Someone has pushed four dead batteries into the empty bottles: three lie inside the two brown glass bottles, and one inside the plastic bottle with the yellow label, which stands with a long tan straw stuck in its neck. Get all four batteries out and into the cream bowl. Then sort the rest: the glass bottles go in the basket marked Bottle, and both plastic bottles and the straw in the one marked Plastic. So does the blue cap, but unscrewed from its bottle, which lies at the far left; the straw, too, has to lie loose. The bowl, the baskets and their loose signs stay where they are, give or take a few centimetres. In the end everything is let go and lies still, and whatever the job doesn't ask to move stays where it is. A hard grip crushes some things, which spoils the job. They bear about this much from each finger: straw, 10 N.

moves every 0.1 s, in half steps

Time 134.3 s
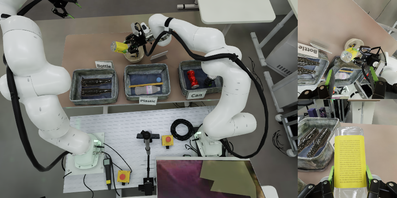C569 R455735429408531476474500597055e585666362 L406673439547587512564456563064e400640318

R513490500489502541490
R514488502489502538490
R509488502492500528490
R504492501496500517490
R498490499499500507490
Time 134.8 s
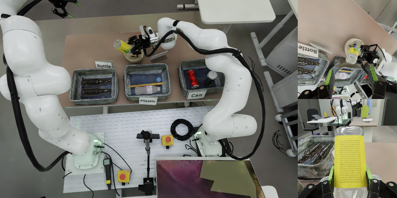C569 R458734430404506474474500597055e591674368 L406673439547587512564456563064e400640318

R497490500
R500494500
R500494500
R500496500
hold
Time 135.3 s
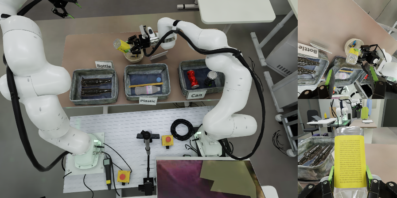C569 R458733430403505475475500597055e591673367 L406673439547587512564456563064e400640318

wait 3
R494490498502502491490
R487482497503500484490
R474462488509500465490
R465454486512500452490
R477454475515502449490
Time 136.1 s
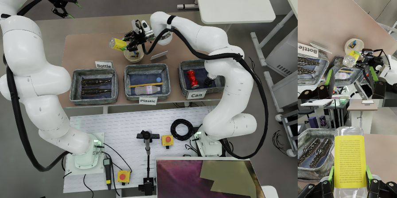C569 R452725427408532477476499597055e586662358 L406673439547587512564456563064e400640318

R494464461514504454490
R533494447513506461490
R550498433515508468490
R569504414515510473490
R577506408515512476490
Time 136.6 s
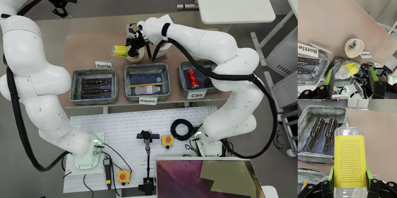C569 R462722410421561489481494598055e585643333 L406673439547587512564456563064e400640318

R581510406515512476490
R577506408515512476490
R574506408514512478490
R574508411516510479490
R564522429513510482490
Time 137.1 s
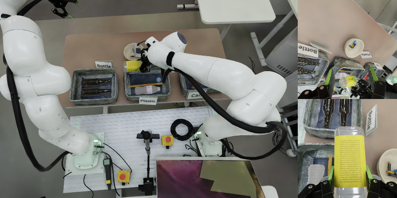C569 R482725386435576505489484598055e589633299 L406673439547587512564456563064e400640318

R553538445510508485490
R532564472506506490490
R519580490505504494490
R504594511
R497602521
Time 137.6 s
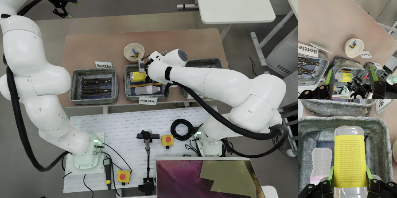C569 R490745381442581511491480598055e589633298 L406673439547587512564456563064e400640318

R492584525
R490562521
R490528512
R492516506
R495504503502498501514
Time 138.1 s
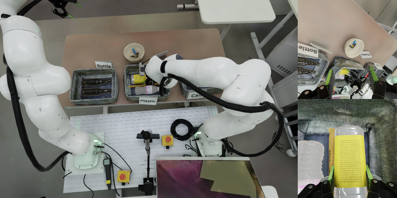C569 R489758384441580511491480598055e585635313 L406673439547587512564456563064e400640318

R495500503502498501511
R495498503500500500511
R496498502500500500505
hold
hold
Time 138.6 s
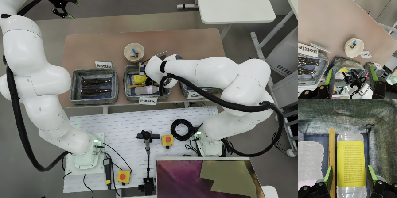C569 R489757384441580511491480598066e585635313 L406673439547587512564456563064e400640318

hold
hold
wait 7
R504484498
R508470497
R520434489
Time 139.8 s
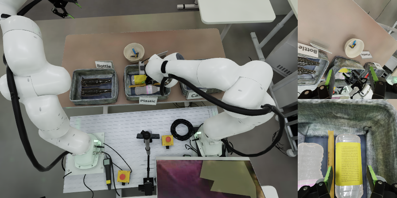C569 R489753385441580512491479597066e586634309 L406673439547587512564456563064e400640318

R530410484
R535396493
R533398502
R530406523
R527404536
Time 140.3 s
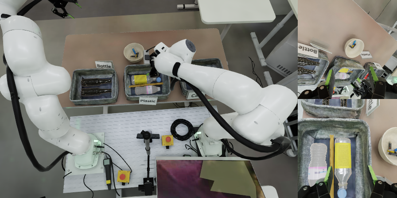C569 R496727387441580512491479597066e593633287 L406673439547587512564456563064e400640318

R522408545
R520414547
R514438533
R510460519
R505488504
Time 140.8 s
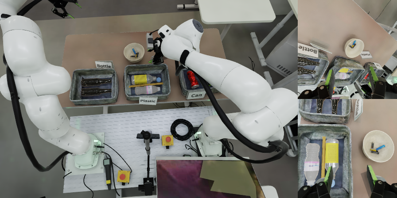C569 R500710396441580512491479597066e594633286 L406673439547587512564456563064e400640318

R503496500
hold
hold
hold
hold
